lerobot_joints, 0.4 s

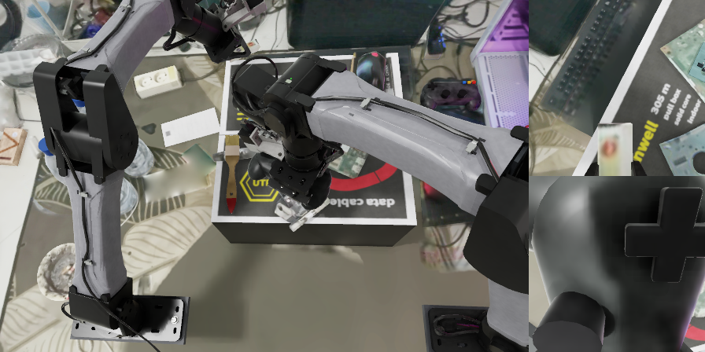R joints 52 117 102 -77 1 -8, 233 -7 97, -3 -3 -100, 87 -49 -1, 73. L joints -12 138 124 -52 27 44, 531 124 76, 25 -50 -83, -88 -47 1, 22. Camera 1 -4 701, 36 11 -93, 4 -99 -10
{"right_j1.pos": 52.3, "right_j2.pos": 117.1, "right_j3.pos": 102.3, "right_j4.pos": -77.2, "right_j5.pos": 0.7, "right_j6.pos": -8.4, "right_grip.pos": 79, "left_j1.pos": -11.7, "left_j2.pos": 137.9, "left_j3.pos": 123.8, "left_j4.pos": -51.9, "left_j5.pos": 26.5, "left_j6.pos": 44.0, "left_grip.pos": 23}

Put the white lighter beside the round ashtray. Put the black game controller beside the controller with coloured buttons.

{"right_j1.pos": 52.5, "right_j2.pos": 116.3, "right_j3.pos": 104.1, "right_j4.pos": -77.8, "right_j5.pos": 0.8, "right_j6.pos": -8.3, "right_grip.pos": 68, "left_j1.pos": -11.7, "left_j2.pos": 138.6, "left_j3.pos": 124.2, "left_j4.pos": -51.9, "left_j5.pos": 27.1, "left_j6.pos": 44.0, "left_grip.pos": 12}
